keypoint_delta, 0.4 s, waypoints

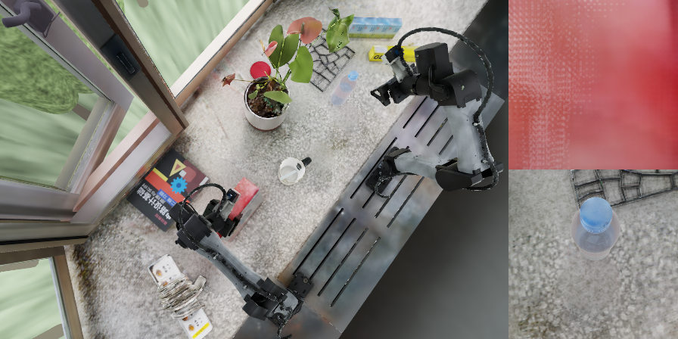R 410 855 430, -31 85 43, 81 0 58, 92. L -70 984 50, 45 80 39, 78 -14 -61, 67. Camera 1168, 0 98 19, 100 0 0

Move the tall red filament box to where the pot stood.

R499500500497499498505499503 L497489503451512539515488492
